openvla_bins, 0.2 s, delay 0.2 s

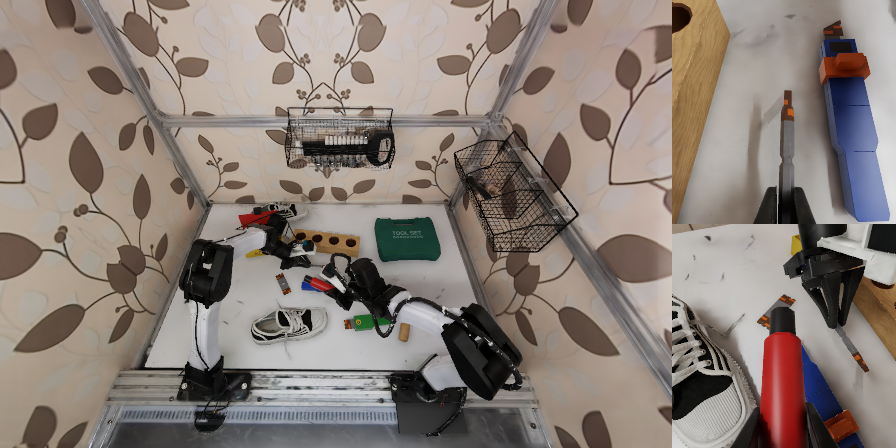R -21 207 857, -73 8 68, 44 -71 56, 29. L -107 148 988, 71 49 50, -9 77 -63, 9. Camera 912, -1 -63 -77

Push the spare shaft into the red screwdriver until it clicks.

136 129 135 124 122 125 0 116 128 121 134 132 132 0
